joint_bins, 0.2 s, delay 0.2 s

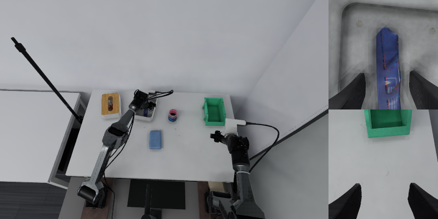R joints -5 64 -52 0 50 -1, 276 -320 207, 53 -6 -85, -10 -100 1, 51. L joints -22 151 -141 4 69 -23, 542 103 16, 28 -1 -96, -2 -100 0, 49. Camera -87 -33 1006, 53 1 -85, 4 -100 2

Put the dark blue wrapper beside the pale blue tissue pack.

128 128 128 128 128 128 146 127 128 129 129 127 127 21
